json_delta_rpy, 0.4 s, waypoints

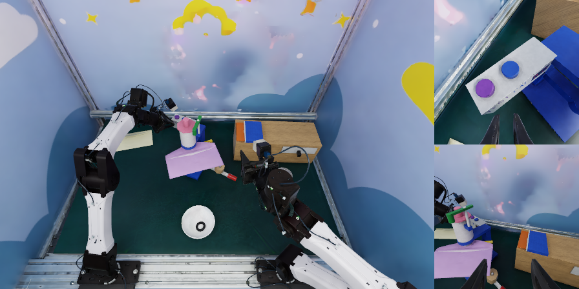R 277 -165 346, 97 25 -6, 25 -97 2, 49. L 557 143 192, 45 -60 -67, -86 -50 -13, 16. Camera -131 -47 880, 63 -2 -77, -1 -100 2

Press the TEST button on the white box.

{"right": {"position": {"x": -0.2, "y": -0.1, "z": 0.0}, "grip": 0.53}, "left": {"position": {"x": -22.1, "y": 18.1, "z": 35.9}, "rotation": {"roll": -0.3, "pitch": -2.3, "yaw": 0.1}, "grip": 0.24}}
